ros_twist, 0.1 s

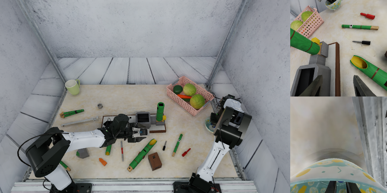R 348 -510 26, 0 0 -100, -34 -94 0, 15. L 268 -59 109, 28 -80 -53, -89 -2 -45, 53. Camera -127 -64 881, 65 0 -76, -1 -100 0

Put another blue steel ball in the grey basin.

right_twist: {linear: {x: 0.006, y: -0.013, z: 0.121}, angular: {x: -0.02, y: -0.02, z: 0.00}}
right_gripper: {position: 0.000}
left_twist: {linear: {x: -0.010, y: 0.142, z: 0.048}, angular: {x: 0.05, y: 0.14, z: 0.25}}
left_gripper: {position: 0.052}
